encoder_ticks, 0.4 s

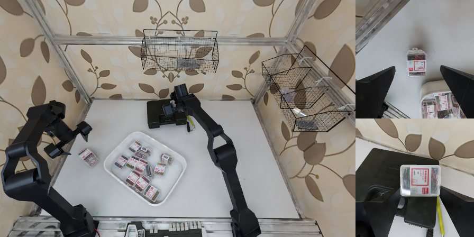R joints 24 140 129 -34 3 1, 589 -48 114, 66 24 -71, 37 -93 3, 62. L joints 20 103 90 -76 1 -33, 314 417 128, 1 -2 -100, 80 -60 2, 79. Camera -57 -56 791, 64 1 -77, 1 -100 0
2326,3646,3512,1662,2082,2055,62,2278,3224,3070,1181,2060,1677,79

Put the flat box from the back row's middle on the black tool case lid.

2325,3655,3520,1662,2081,2054,54,2278,3224,3070,1181,2060,1677,79
